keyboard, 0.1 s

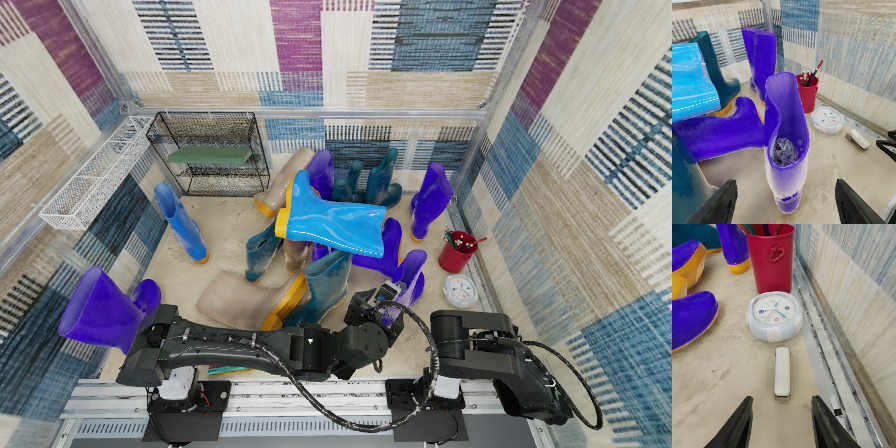R 404 780 253, 11 45 89, 99 1 -13, 44. L 116 598 270, 58 30 76, 78 4 -62, 69. Camera 868, 0 77 64, 100 -1 0

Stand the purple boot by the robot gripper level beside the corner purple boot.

L> d7 f4 w5 i1 l1 x1
